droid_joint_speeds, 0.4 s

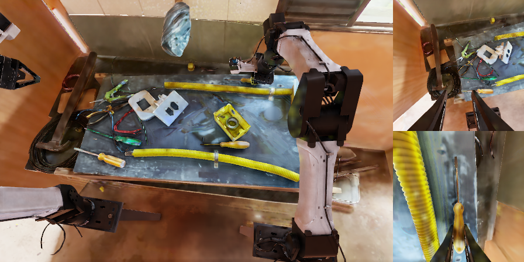R joints 10 145 128 -62 -9 -79, 522 -180 20, 16 18 -97, 99 -2 16, 19. L joints 31 83 92 -78 18 37, 288 412 260, 44 -8 -89, -17 -99 1, 45. Camera 30 -72 638, 39 11 -91, 14 -99 -6

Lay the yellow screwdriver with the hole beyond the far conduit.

[0.00, 0.00, 0.01, 0.00, 0.00, 0.00, 0.93, 0.00, 0.00, 0.00, 0.00, 0.00, 0.00, 0.52]
